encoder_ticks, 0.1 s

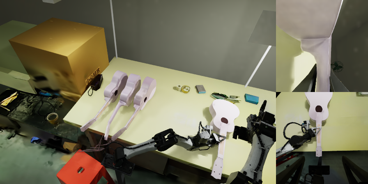R joints -14 78 97 -85 -7 -12, 271 -348 298, 43 2 -90, -1 -100 -2, 94. L joints -57 166 124 41 1 -85, 403 -321 60, 54 -84 -2, -5 -6 100, 22. Camera -387 12 1136, 66 25 -71, 36 -93 0
1892,2933,3152,1082,1972,1917,94,1399,3936,3458,2511,2055,1076,22

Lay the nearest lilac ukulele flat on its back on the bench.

1892,2933,3152,1082,1972,1917,94,1400,3939,3473,2582,2051,1084,0
